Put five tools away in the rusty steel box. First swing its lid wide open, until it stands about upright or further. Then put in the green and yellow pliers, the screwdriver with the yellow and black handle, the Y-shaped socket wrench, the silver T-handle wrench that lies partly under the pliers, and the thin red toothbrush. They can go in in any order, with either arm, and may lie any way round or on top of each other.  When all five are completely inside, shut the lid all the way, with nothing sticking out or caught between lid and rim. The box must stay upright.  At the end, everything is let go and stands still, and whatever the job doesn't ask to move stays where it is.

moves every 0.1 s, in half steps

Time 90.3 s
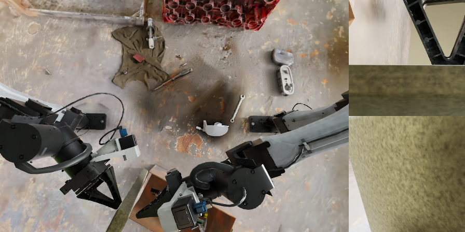C581 R479586213408489463463504593000 L470592215566513426511401493000

R507502490510488507500 L527474490498498493500
R507502493507492504500 L514472497500498492500
R506500497506496503500 L507474498500498492500
R504500501 L504474501498498493500
R504500501 L504474501498498493500
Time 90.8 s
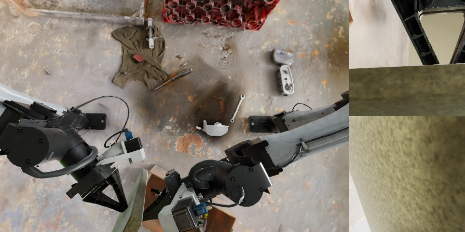C581 R480586212409489459459501591000 L473592214566513426511401492000

L503474500498498493500
R504496501 L503476500498498493500
R503494503 L501482501500498494500
R503492503 L501490501
R503492503 L500496500
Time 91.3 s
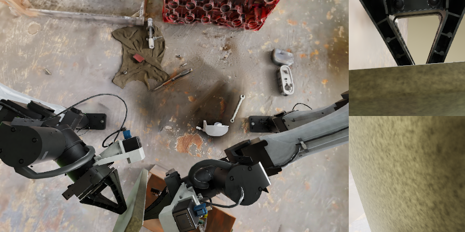C581 R480587212410489459458500591000 L473588215567510427508401493000

R503492503
R503494503
R503494503
R503494503
R503494503
R501494501
R501494501
R501494501
R501494501
R501494501
hold
